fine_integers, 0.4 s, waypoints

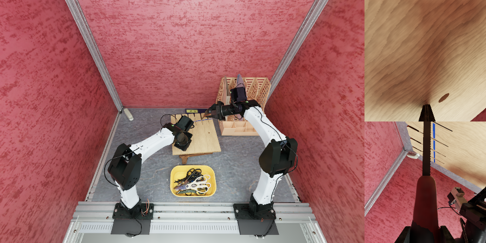R 436 -80 273, 23 84 -50, -85 -7 -52, 29. L 323 28 134, 27 -32 -91, 77 -49 40, 0. Camera -121 62 885, 63 0 -77, 0 -100 0
43575,-7976,27347,-17423,11982,3989,2935,32285,2826,13396,23966,12778,1271,0

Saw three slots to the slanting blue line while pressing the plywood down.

44838,-7683,26819,-17458,11979,3948,0,32031,3005,12311,24194,12959,1082,0
